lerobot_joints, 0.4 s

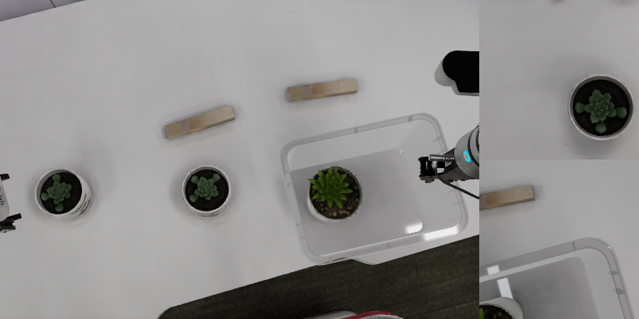R joints 17 87 -102 -108 49 102 51, 254 -289 173, 3 -1 -100, -25 -97 0, 21. L joints -31 -76 122 63 -80 -54 83, 381 331 114, 23 -20 -95, -97 -7 -22, 57. Camera 152 25 986, 23 -6 -97, -23 -97 0
{"right_j1.pos": 17.0, "right_j2.pos": 87.5, "right_j3.pos": -102.3, "right_j4.pos": -108.0, "right_j5.pos": 49.0, "right_j6.pos": 101.8, "right_j7.pos": 51.0, "right_grip.pos": 34, "left_j1.pos": -30.8, "left_j2.pos": -75.9, "left_j3.pos": 122.0, "left_j4.pos": 63.2, "left_j5.pos": -80.3, "left_j6.pos": -54.0, "left_j7.pos": 82.9, "left_grip.pos": 90}

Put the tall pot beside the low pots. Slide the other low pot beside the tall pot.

{"right_j1.pos": 14.9, "right_j2.pos": 93.4, "right_j3.pos": -109.6, "right_j4.pos": -115.2, "right_j5.pos": 41.7, "right_j6.pos": 99.3, "right_j7.pos": 74.1, "right_grip.pos": 35, "left_j1.pos": -30.8, "left_j2.pos": -75.9, "left_j3.pos": 122.0, "left_j4.pos": 63.2, "left_j5.pos": -80.3, "left_j6.pos": -54.0, "left_j7.pos": 82.9, "left_grip.pos": 88}
